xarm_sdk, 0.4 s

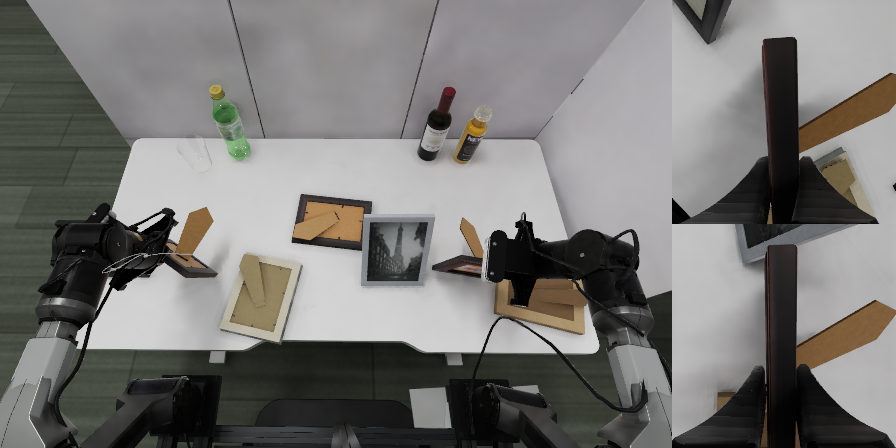R 242 -294 201, 26 23 -94, 96 -14 23, 14. L 243 337 215, 31 8 -95, 80 -56 21, 14. Camera 3 -5 848, 44 2 -90, 3 -100 -1
right.set_servo_cartesian([241.9, -294.0, 201.4, 166.2, -15.0, 85.4])
right.set_gripper_position(123)
left.set_servo_cartesian([242.8, 337.4, 215.3, 167.3, -13.5, 58.3])
left.set_gripper_position(122)

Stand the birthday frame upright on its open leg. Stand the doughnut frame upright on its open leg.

right.set_servo_cartesian([235.4, -287.6, 194.9, 166.3, -11.2, 93.5])
right.set_gripper_position(0)
left.set_servo_cartesian([226.4, 348.7, 220.2, 162.2, -4.9, 76.9])
left.set_gripper_position(0)
